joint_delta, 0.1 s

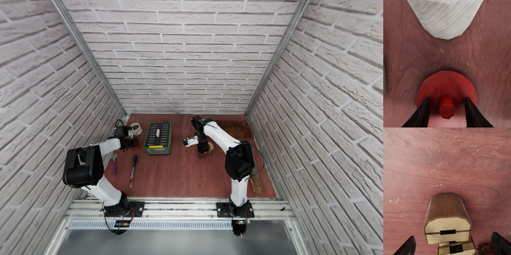R joints 28 114 100 -73 1 -71, 349 -123 109, 4 2 -100, 99 16 4, 94. L joints 10 103 58 -14 0 0, 413 376 29, 49 8 -87, 17 -99 1, 46. Camera -52 -55 810, 62 -1 -78, 0 -100 1

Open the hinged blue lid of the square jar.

R500500500500500500501 L511426543408507502501
